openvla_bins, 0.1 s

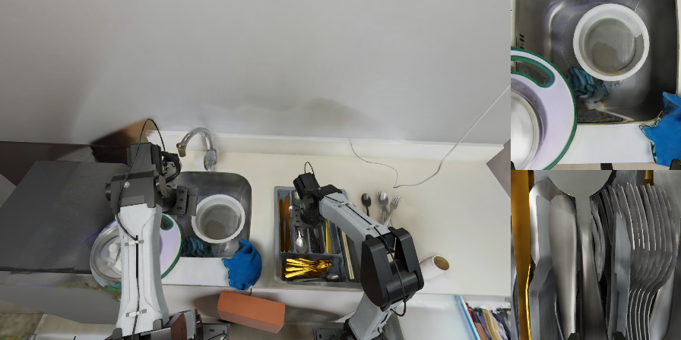R 173 190 892, -1 47 88, 100 1 1, 21. L -211 88 669, 0 23 97, 100 4 -1, 92. Camera 877, 3 -63 -78

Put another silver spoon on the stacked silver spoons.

127 116 119 138 126 130 57 128 128 128 128 128 128 255
